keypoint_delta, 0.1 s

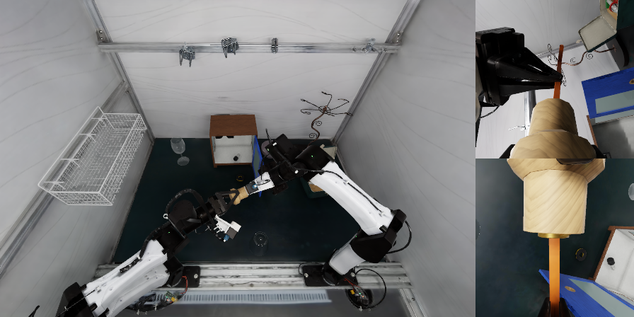R 88 598 376, -46 87 20, -43 -41 80, 6. L -6 599 332, 83 -3 56, -16 94 29, 54. Camera 883, 1 77 64, 100 -1 0

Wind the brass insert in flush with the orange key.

R508500503503499512509505502 L500499502502460492489538517
